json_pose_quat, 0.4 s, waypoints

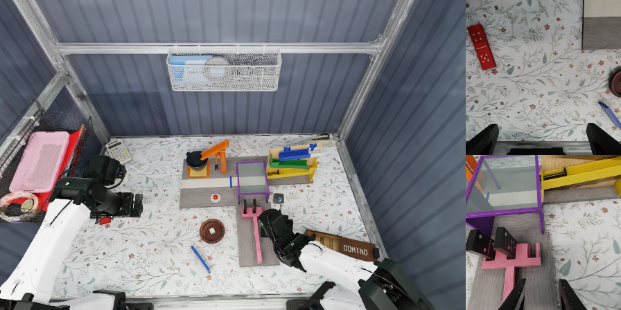R 281 -183 91, 78 0 -62, -4 -100 -5, 31. L 254 284 218, 29 1 -96, 0 -100 -1, 88. Camera -113 -45 925, 63 0 -78, -2 -100 -1
{"right": {"position": [0.281, -0.183, 0.091], "rotation": [0.013, -0.901, 0.028, -0.433], "gripper": 0.031}, "left": {"position": [0.254, 0.284, 0.218], "rotation": [0.005, -0.989, 0.000, -0.149], "gripper": 0.088}}

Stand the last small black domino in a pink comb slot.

{"right": {"position": [0.245, -0.244, 0.089], "rotation": [-0.003, -0.986, 0.043, -0.162], "gripper": 0.025}}
